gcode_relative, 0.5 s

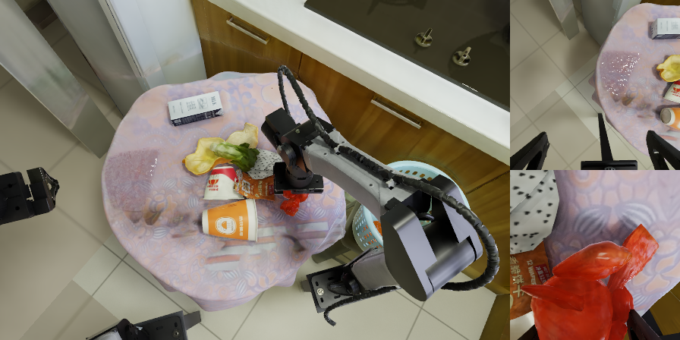R 232 -172 55, -6 -2 -100, -24 -97 3, 62. L 276 294 300, 45 -1 -89, -1 -100 0, 93. Camera 41 -23 806, 33 -9 -94, -26 -97 0

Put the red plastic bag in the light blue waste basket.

T1 G91 G1 X12.3 Y-0.1 Z37.8 A1.0 B-3.4 C-0.5 S50.8
